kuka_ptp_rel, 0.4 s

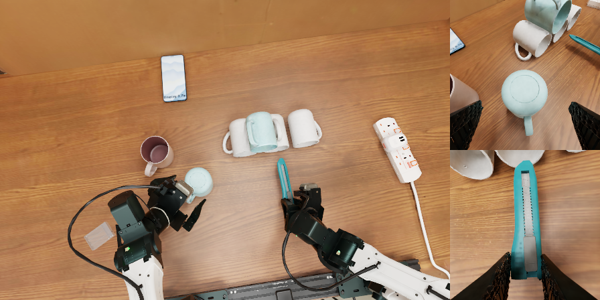R joints 49 81 24 3 18 48, 236 -62 46, 60 20 -78, -1 -97 -26, 32. L joints 16 77 37 -22 45 50, 303 213 134, 53 -59 -61, -73 -68 2, 97. Camera 225 124 957, 20 -3 -98, -15 -99 0

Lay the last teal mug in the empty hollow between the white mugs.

R: PTP_REL {A1 -1.45, A2 1.52, A3 0.89, A4 1.07, A5 -0.86, A6 -1.28}
R: GRIP(0.0)
L: PTP_REL {A1 -0.77, A2 1.91, A3 -1.37, A4 3.86, A5 -0.82, A6 -1.53}
L: GRIP(97.2)
